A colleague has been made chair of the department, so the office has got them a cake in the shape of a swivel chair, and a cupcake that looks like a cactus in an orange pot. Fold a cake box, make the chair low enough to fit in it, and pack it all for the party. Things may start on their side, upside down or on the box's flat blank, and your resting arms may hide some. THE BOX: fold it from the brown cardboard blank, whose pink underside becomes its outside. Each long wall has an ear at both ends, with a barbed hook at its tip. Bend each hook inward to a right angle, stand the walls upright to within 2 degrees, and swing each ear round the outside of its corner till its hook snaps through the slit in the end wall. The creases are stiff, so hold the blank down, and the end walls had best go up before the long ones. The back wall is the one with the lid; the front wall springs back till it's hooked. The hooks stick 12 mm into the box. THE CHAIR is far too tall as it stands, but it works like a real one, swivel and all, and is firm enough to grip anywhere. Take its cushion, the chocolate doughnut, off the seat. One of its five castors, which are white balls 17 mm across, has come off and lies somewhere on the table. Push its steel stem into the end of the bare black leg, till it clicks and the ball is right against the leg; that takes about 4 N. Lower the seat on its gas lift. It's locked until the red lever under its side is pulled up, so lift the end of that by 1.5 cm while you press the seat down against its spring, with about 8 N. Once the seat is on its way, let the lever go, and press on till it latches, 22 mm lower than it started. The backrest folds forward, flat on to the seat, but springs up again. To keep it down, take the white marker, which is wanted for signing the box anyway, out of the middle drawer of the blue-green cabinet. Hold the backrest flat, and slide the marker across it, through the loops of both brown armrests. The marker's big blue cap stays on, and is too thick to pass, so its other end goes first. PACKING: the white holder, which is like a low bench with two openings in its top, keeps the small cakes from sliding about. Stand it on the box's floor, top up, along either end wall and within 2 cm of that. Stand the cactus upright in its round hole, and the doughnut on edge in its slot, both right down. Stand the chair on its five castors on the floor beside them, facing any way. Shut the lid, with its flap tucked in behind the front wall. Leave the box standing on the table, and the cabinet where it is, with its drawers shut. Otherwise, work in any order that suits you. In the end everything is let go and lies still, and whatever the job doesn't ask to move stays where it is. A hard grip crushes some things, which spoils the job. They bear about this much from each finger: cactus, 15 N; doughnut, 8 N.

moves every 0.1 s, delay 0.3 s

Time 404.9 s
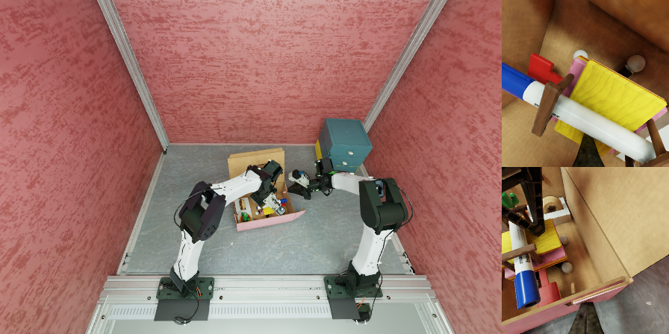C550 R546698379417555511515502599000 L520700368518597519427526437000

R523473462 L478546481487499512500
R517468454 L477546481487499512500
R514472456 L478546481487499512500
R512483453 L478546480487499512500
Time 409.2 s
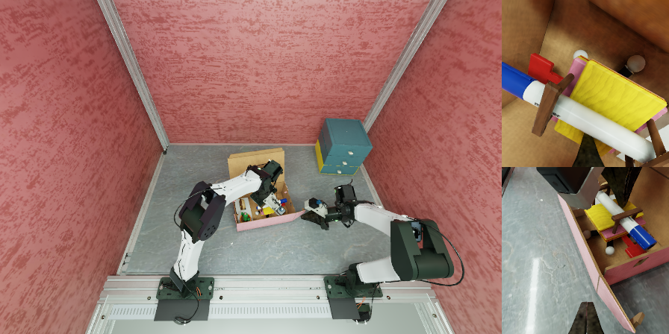C550 R556697345418555513516500599000 L520700368518597519427526437000

R494496530 L478546480487499512500
R494496528 L478546481487499512500
R495496526 L478546481487499512500
R495495526504500500500 L478546480487499512500
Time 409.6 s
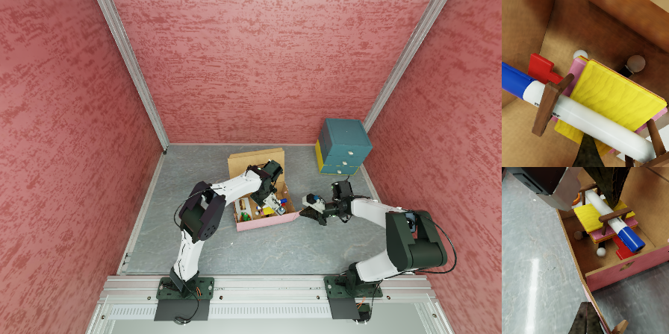C550 R555698350418556512516502599000 L520700368518597519427526437000

R495495521504500500500 L478546480487499512500
R494495517504500500500 L477546481487499512500
R494495513503500500500 L478546481487499512500
R494496511503500501500 L478546481487499512500
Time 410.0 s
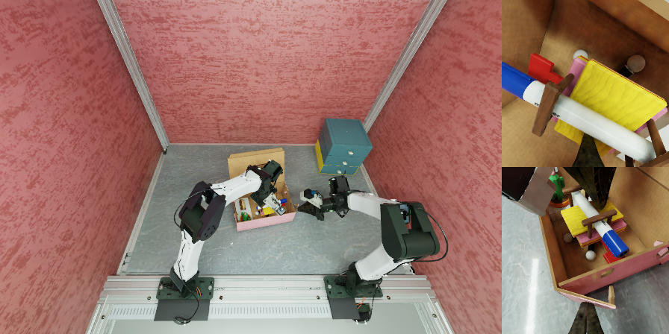C550 R554698355419557512517503599000 L520700368518597519427526437000

R494496511503499501500 L478546480487499512500
R493496511503499501500 L478546480487499512500
R492495509503499501500 L478546480487499512500
R491495508503499501500 L478546481487499512500
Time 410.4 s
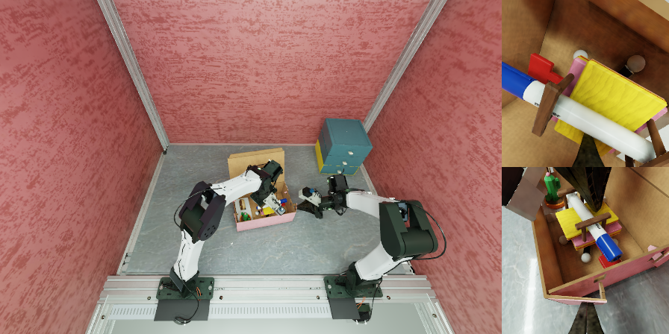C550 R553698357419557513517502599000 L520700368518597519427526437000

R489493505503498503500 L478546481487499512500
R487492503502497504500 L477546480487499512500
R486491501502496505500 L477546481487499512500
R488491501502497505500 L478546481487499512500
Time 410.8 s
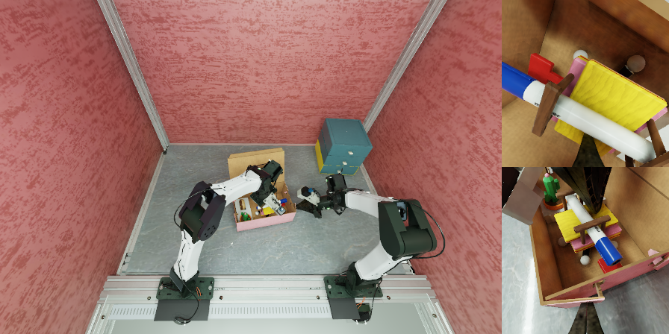C550 R552698357419557512516502599000 L520700368518597519427526437000

R486490500502496506500 L478546481487499512500
R484489498502495507500 L478546480487499512500
R482488496502494508500 L478546480487499512500
R481487495502493508500 L478546480487499512500
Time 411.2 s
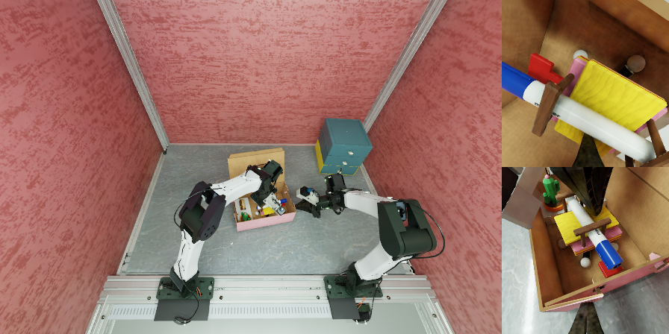C550 R551698358419557512517502599000 L520700368518597519427526437000

R484488496501494508500 L478546481487499512500
R485488496501494508500 L478546480486499512500
R485488496501494508500 L478546480486499512500
R485488496501494508500 L478546480486499512500
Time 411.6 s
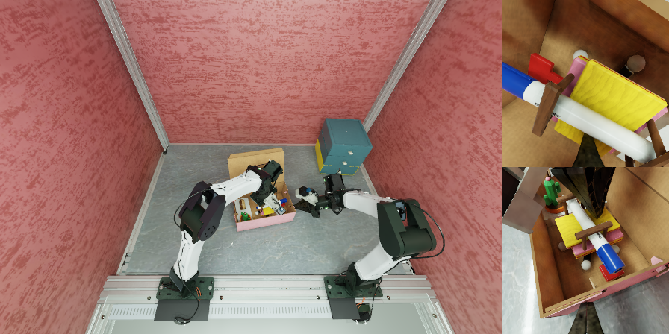C550 R550697357419557512516502599000 L520700368518597519427526437000

R485488496501494508500 L478546480487499512500
R485488496501494508500 L478546480487499512500
R485488496501494508500 L478546480487499512500
R485488496501494508500 L478546480487499512500
R499491500502496506500 L480541483488499511500
R513494504503498503500 L483535485489499510500
R513494503502498503500 L483535485489499510500
R518493503501500501500 L485530487491499508500
R519493501501501500500 L488524489492500507500
R513486495500502500500 L490519492494500506500
R507479490500503500500 L493514494495500504500
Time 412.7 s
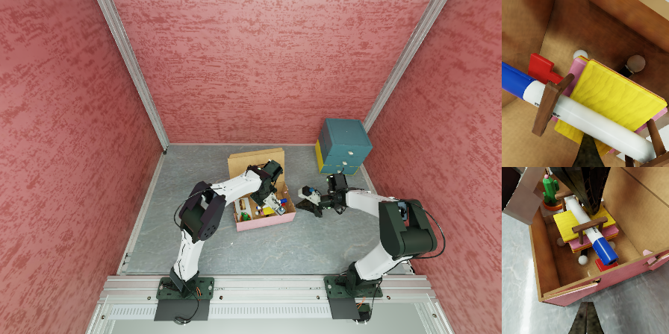C550 R554697358419557513516500599000 L520700368518597519427526437000

R500471486501503500500 L495508496497500503500
R498471482500505499500 L498503498498500501500
R498476480497506499500 L499494499
R498480479495506498500 L500485500500500500500
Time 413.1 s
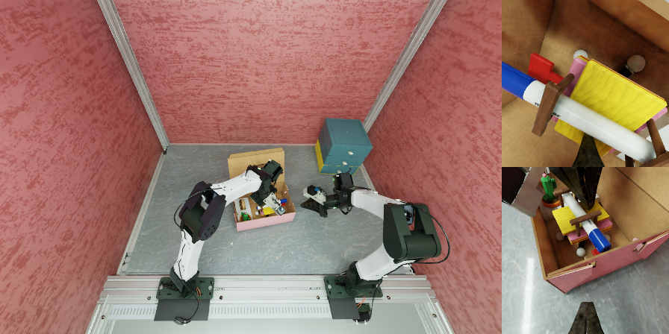C550 R558693357420557516520499598000 L520700368517597519427526437000

R499480481494507498500 L499474501
R499480481494507498500 L499465500
R500481480494507498500 L494456501500498496514
R500481480494507498500 L488454500499497492506
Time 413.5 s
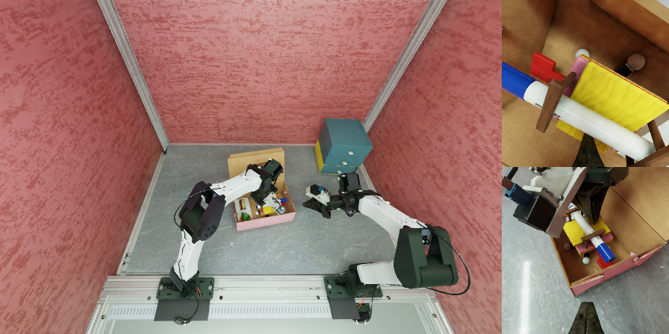C550 R557685353421557521523496597000 L520699369517597519427525437000

R499482481494508498500 L475455496497494486506
R498482482495508498500 L469450496497492478500
R496483484496509497500 L465449494497491474508
R496485486496509497500 L470451493497492471505
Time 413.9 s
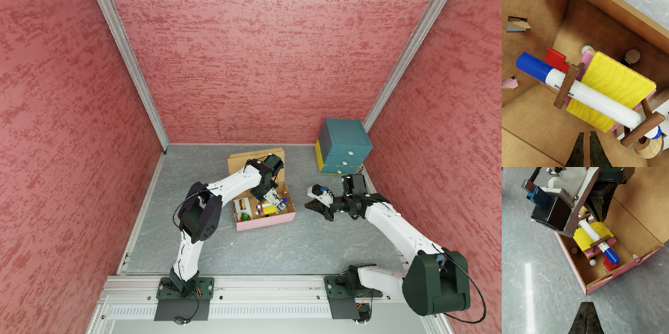C550 R556677347423559525530498596000 L519692369519597518428526436006

R495488488496510497500 L477453494497493470508
R496490491496511497500 L479455494497493469506
R494492492497512498500 L484461496497495472506
R494494493497512498500 L488466496497496475500
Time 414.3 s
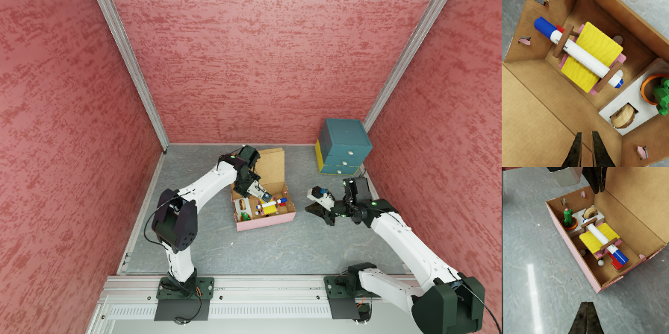C550 R554672341426561528534499594000 L506682368532593517440534428012

R493497494497513498500 L493470497496497478500
R493499496497514497500 L493473496496497479500
R491500498498514497500 L489473498494496478505
R491498501499515498500 L484473499493495477505
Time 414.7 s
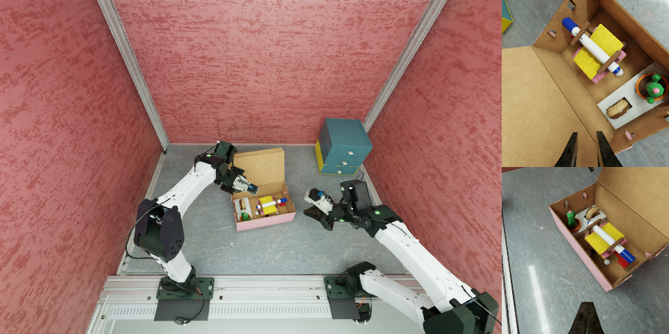C550 R551669336430564531541501591000 L496674368552584517458543420020

R490497504500516498500 L482473501491494475505
R489496506501516498500 L482477500488495474500
R488495508502516499500 L483481500485496474500
R488493510503515500500 L483486501483496474500
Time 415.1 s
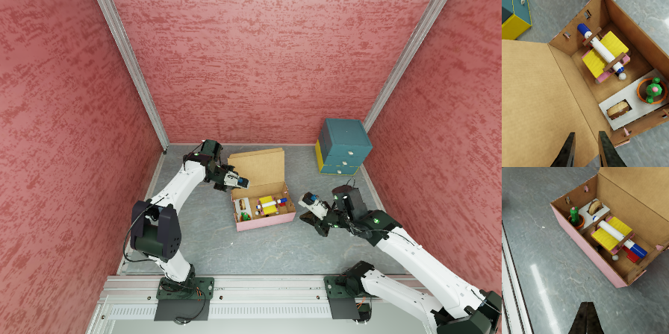C550 R547670331435569533548503587000 L490671371564575516471543415025

R487491512503515500500 L483485504484496473500
R485489513503514501500 L483480505485496473500
R483486514504514502500 L482477507486495473506
R481482515505514503500 L482477507486495473506
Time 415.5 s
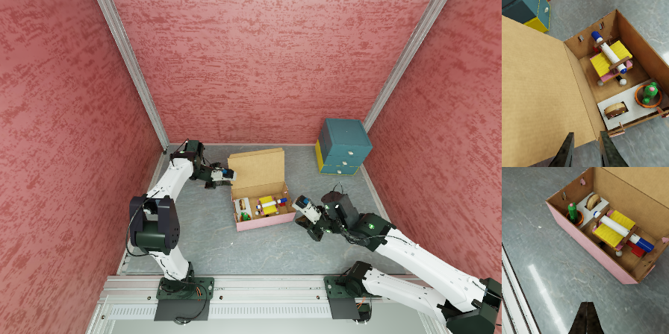C550 R543672329442573537556503583000 L482671373577563512487534407026

R479481515505513503500 L485478506485494474505
R478481515505513503500 L487478507484494476500
R478482515504513503500 L491477508482494478500
R479483514504513503500 L493477510481493479500
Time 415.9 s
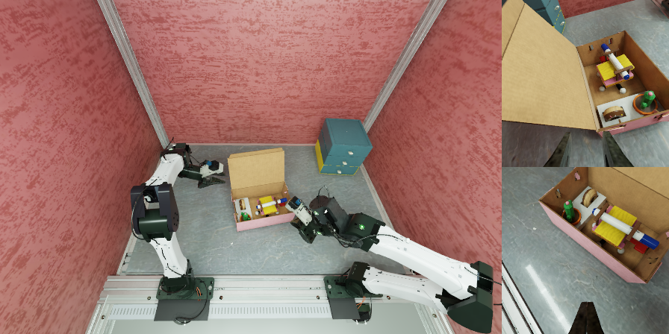C550 R539674329448576540562502578000 L475670377587549510498522403032

R479483514504513504500 L498479511478492482500
R479484513504512503500 L502479512475492484500
R484485512504510503500 L506480514475492487500
R490486511505507504500 L507481513475493489500
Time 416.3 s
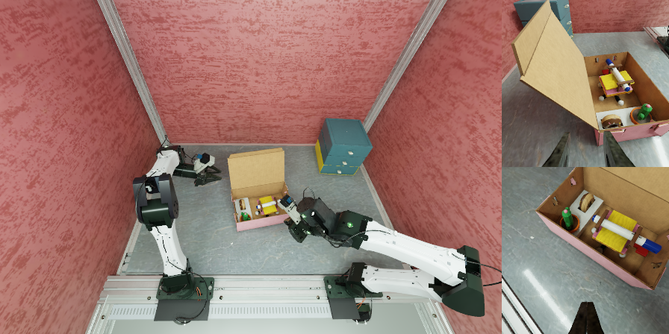C550 R533673330454577544569501572000 L471670381594534508508503400033

R496487510505506504500 L508483510477494491500
R496487509504504504500 L506484507483495492500
R496487508504503504500 L505485506485495493500
R495487507504502504500 L504485507486495493500
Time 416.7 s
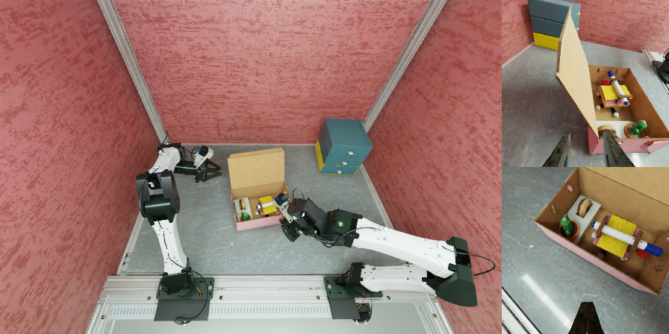C550 R529672331457577547574500568000 L471669386595529508513482402033

R495487507504502504500 L505486509487496493500
R495487507504502504500 L506486511487496493500
R495487507504502504500 L506487509488496493500
R495487507504502504500 L504486506491497494500
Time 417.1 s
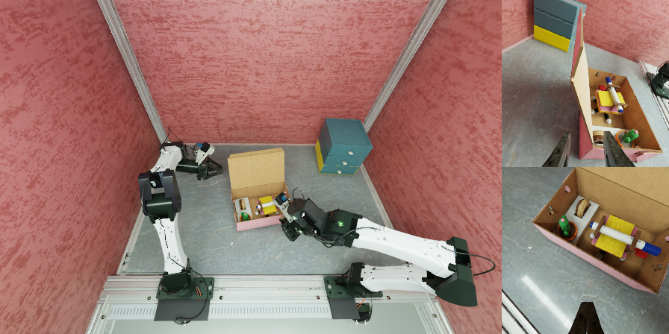C550 R529672331458577547574500567000 L473668387596528507516468407033

R495487507504502503500 L503486504495498494500
R495487507504502503500 L501486504497498495500
R495489506504502503500 L501487502497498495500
R496493504503501503500 L502487501498498495500
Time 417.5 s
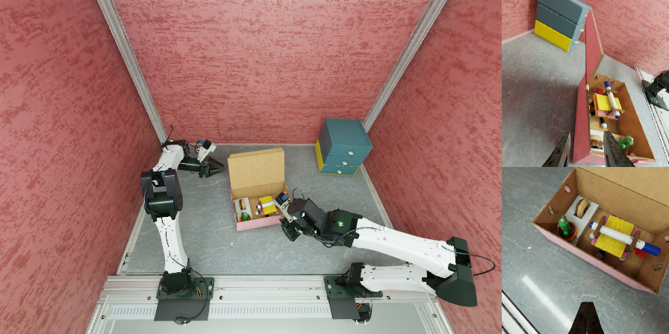C550 R529672331458577548575500566000 L474668389596527506518459410033

R496494503502501502500 L501487501499499495500
R497495503 L502487501499499495500
R497495503 L502487501499499495500
R497495503 L501487501500499495500
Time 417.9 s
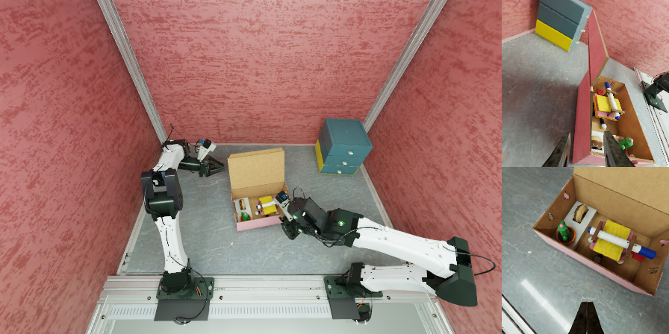C550 R529670332457576550575500566000 L474668390596527507518457411033

R497495503 L501487501500499495500
R497495503 L501487501500499495500
R497495503 L502487501500499495500
R497495502 L501487501500499495500
R497496502 L501488501499499496500
R498498501 L501489500499499496500
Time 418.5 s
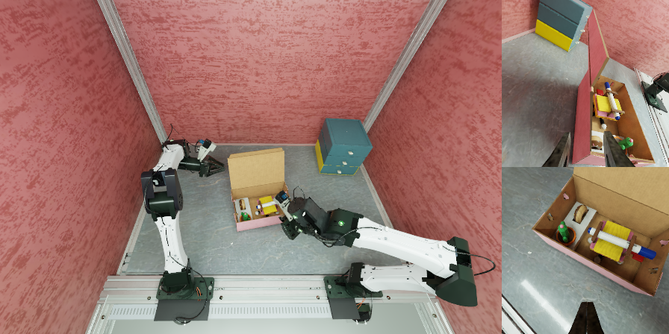C550 R529670332457576550576500565000 L474668390596527507518457411033

L501490500500499496500
L501491500499499497500
L501491500499499497500
L501492500499499497500
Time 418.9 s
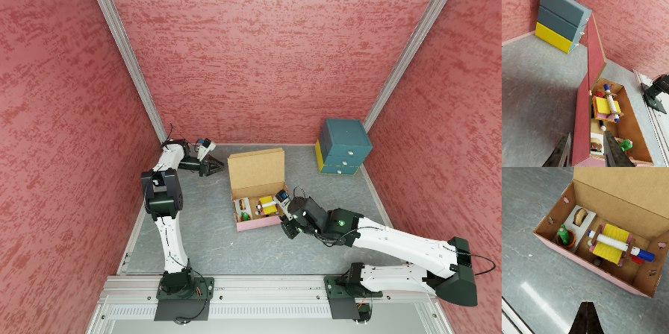C550 R528669333457575551576500565000 L474667390596526507518457411033

L501491500500499497500
L501491500500499497500
L501492500500499497500
L501492500500499497500
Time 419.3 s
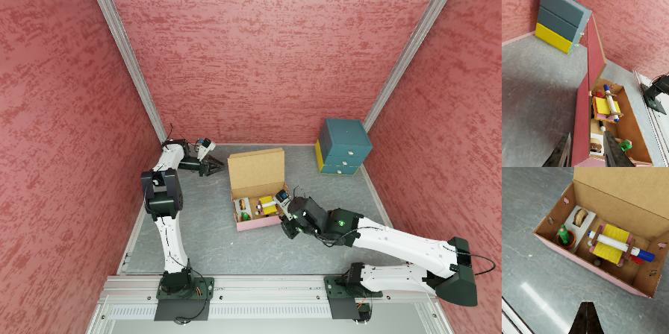C550 R528669333457574551576500565000 L474667390596526507518457412033

L501491500500499497500
L501491499500499497500
L507493500499499497500
L514495500499500497500
L520495500499500497495
L522491501501500497495
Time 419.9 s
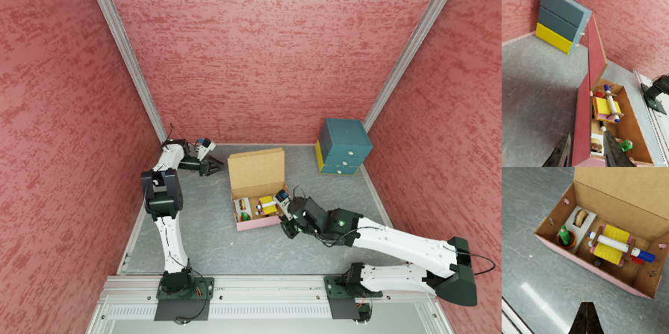C550 R528669333457574551576500565000 L474667390596526507518457412033

L516485501503499497500
L512480503505498497492
L509479503506498497492
L509480502505498497500
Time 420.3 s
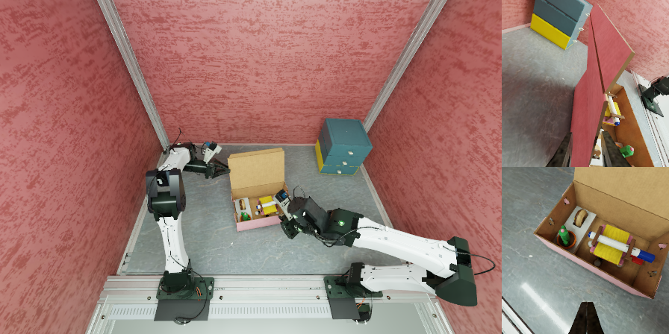C550 R528669333457574551576500565000 L480672390597526504517452414029

L510481502505499497500
L508481501505499497500
L508481501505500497494
L508481500505500497494
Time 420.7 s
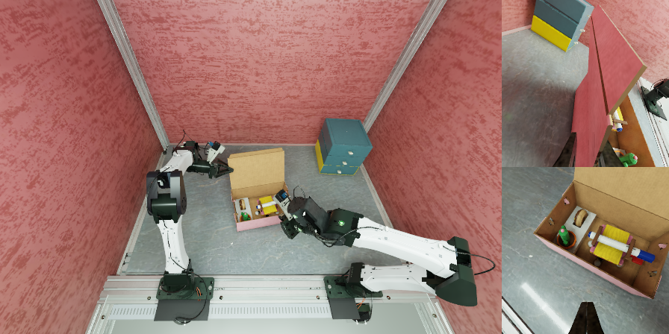C550 R528669333457574551576500565000 L483672390596526506518452414021

L508481500505500497500
L506481499504500498500
L503480499505500498500
L500480499505500498500
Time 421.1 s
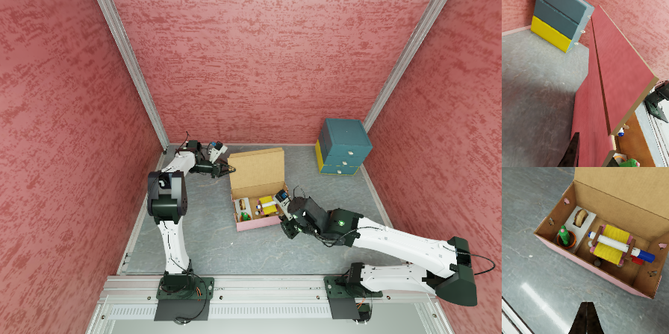C550 R528669333457574551576500565000 L486673391597525506518452414016

L500480498505500498500
L500480498505500498500
L500480498505500498500
L500480498505500498500
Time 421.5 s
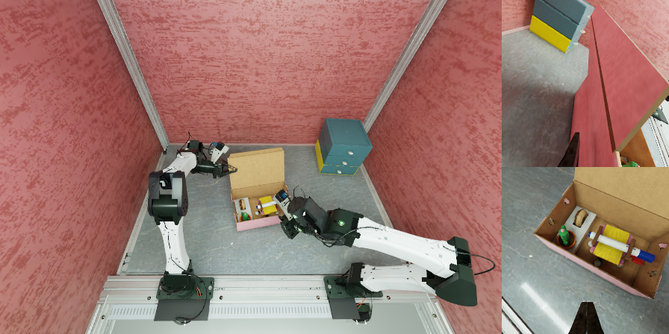C550 R528669333457574551576500565000 L487673391597525506518451414016

L500480498505500498500
L500480498505500498500
L500482498504500498500
L500488498503500498500
L499496499
hold
L499502500
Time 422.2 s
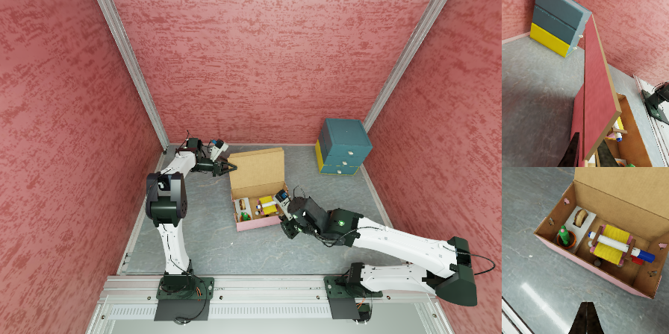C550 R528669333457574551576500565000 L487669391597524507517455413016

hold
L499502500
L499502500
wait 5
L500502500499500500484
L500502500499500500484
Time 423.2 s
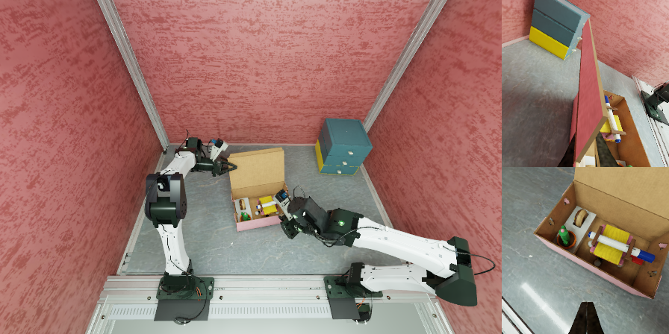C550 R528669333457574551576500565000 L487668390597523507517456412016

hold
hold
hold
hold
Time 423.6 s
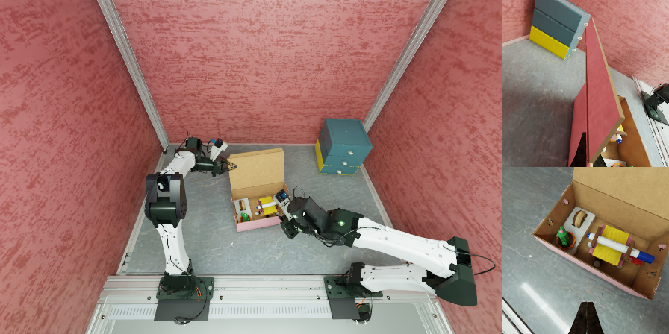C550 R528669333457574551576500565000 L487668391597523507517455412002

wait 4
L501499495507500501498
L502497490513500503498
L503495484518500504498
L505495484522500505498
L506495484524500506498
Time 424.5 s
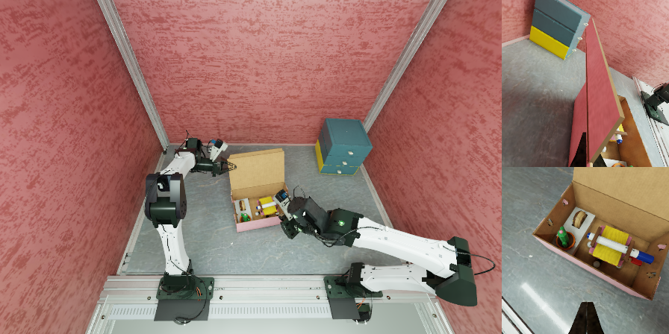C550 R528669333457574551576500565000 L487668390597522508517456412002

L507496485525500507498
L507497486526500507498
L507499486526500507498
L506500486526500506498
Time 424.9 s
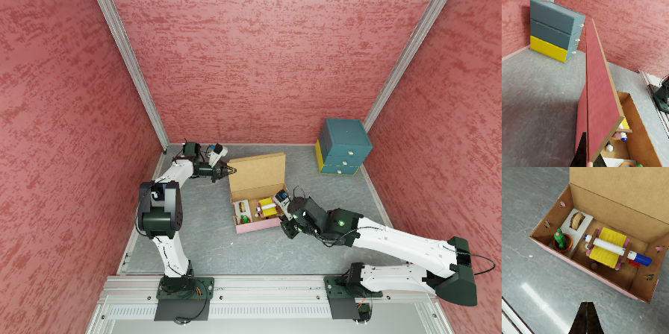C550 R528669333457574551576500565000 L487666383597523512518472406002

L506501486526499506498
L506503486526499506498
L506504487526499507498
L506506488525499507498
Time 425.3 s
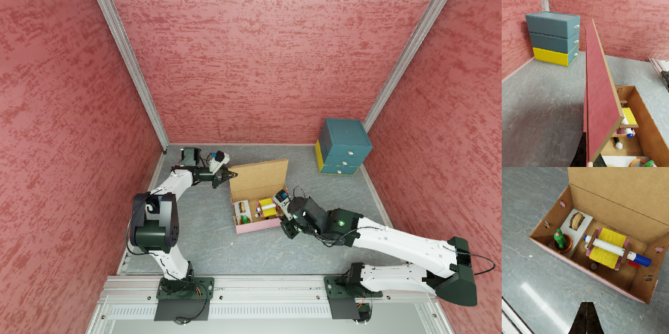C550 R528669333457574551576500565000 L488665377595524517519494402002

L506507488525499506498
L506509488526499506498
L506510488526498506498
L505511489525498507498
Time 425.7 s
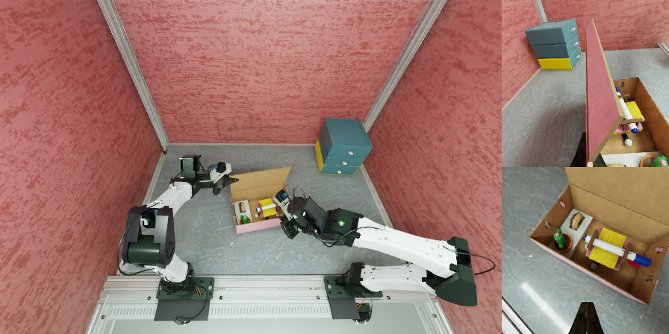C550 R528669333457574551576500565000 L490665371595524522518517403002

L504512490525497507498
L503513491524497507498
L503514492524497506498
L503515493524496506498
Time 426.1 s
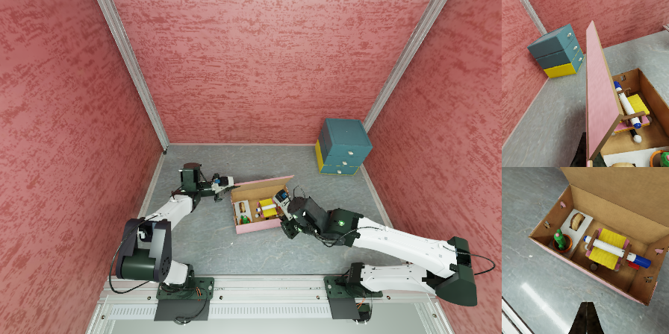C550 R528669333457574551576500565000 L491667366594522526517537409002

L502516494524496506498
L502517495524495506498
L502517496523494506498
L501517498521494506498
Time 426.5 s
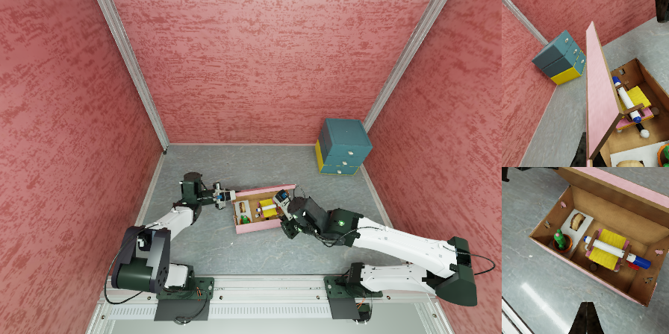C550 R528669333457574551576500565000 L492670360594518530514560421002

L500515500519494505498
L500514502516494505498
L499510505511494504498
L499509505510494503498
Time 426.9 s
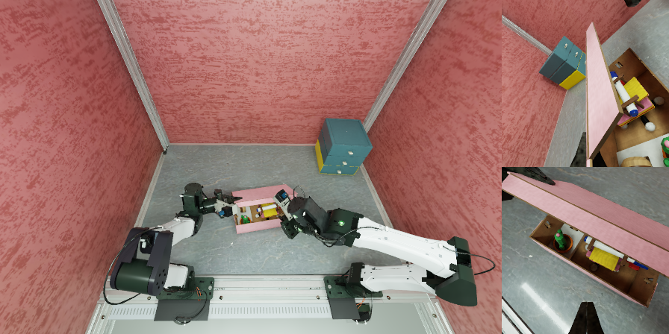C550 R528669333457574551576500565000 L493674356593515533511575434002

L499510505510494503498
L499511504512494503498
L499510504511494503498
L499508505509493503498
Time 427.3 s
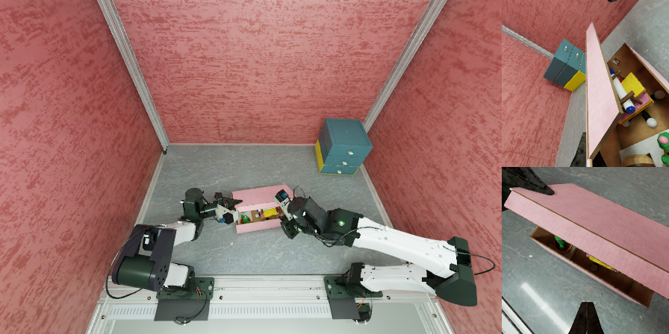C550 R528669333457574551576500565000 L494677354593513534509583445002

L498506507506493502498
L498504508503493502498
L498503508502494501498
L498502509501494501498
